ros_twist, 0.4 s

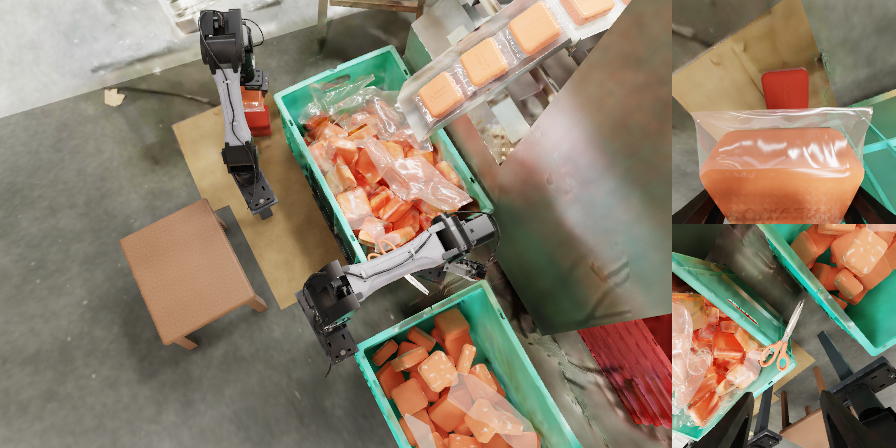R 266 -240 521, 1 2 -100, -74 -67 -2, 58. L 130 534 237, -7 -7 -100, 88 -47 -3, 88. Camera -36 -352 1662, 13 25 -96, 88 -48 0

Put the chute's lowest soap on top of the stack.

right_twist: {linear: {x: -0.007, y: 0.015, z: -0.056}, angular: {x: 0.14, y: 0.10, z: -0.26}}
right_gripper: {position: 0.057}
left_twist: {linear: {x: 0.002, y: 0.007, z: -0.140}, angular: {x: -0.04, y: 0.03, z: 0.10}}
left_gripper: {position: 0.046}
